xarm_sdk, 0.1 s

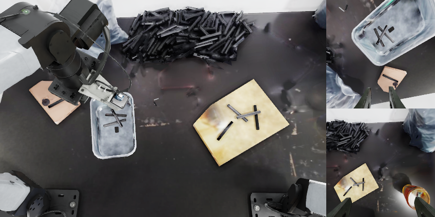R 274 -349 304, 48 1 -88, 2 -100 0, 92. L 239 176 154, 11 2 -99, -89 45 -9, 27. Camera -31 -12 706, 38 3 -92, 2 -100 -2
right.set_servo_cartesian([274.0, -349.2, 304.1, 180.0, -28.7, 1.0])
right.set_gripper_position(850)
left.set_servo_cartesian([238.6, 176.2, 154.1, -174.8, 3.9, -116.3])
left.set_gripper_position(247)

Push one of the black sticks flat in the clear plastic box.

left.set_servo_cartesian([229.2, 138.1, 114.3, -179.5, 1.1, -142.7])
left.set_gripper_position(236)
